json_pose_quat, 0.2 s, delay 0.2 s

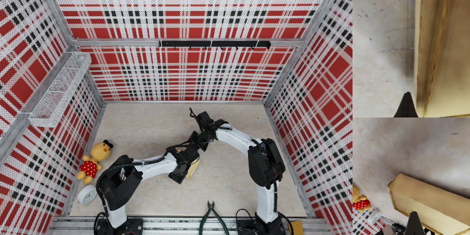R 355 -10 86, 1 52 -85, -45 -76 -47, 0. L 224 38 40, 12 -10 -99, 83 -54 15, 0. Camera -96 57 911, 62 1 -78, 1 -100 0
{"right": {"position": [0.355, -0.010, 0.086], "rotation": [0.265, -0.936, 0.222, 0.058], "gripper": 0.000}, "left": {"position": [0.224, 0.038, 0.040], "rotation": [0.071, 0.877, 0.474, 0.031], "gripper": 0.000}}

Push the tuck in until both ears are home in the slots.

{"right": {"position": [0.317, -0.037, 0.084], "rotation": [0.145, -0.946, 0.253, 0.143]}, "left": {"position": [0.204, 0.018, 0.038], "rotation": [0.054, 0.873, 0.484, 0.030]}}
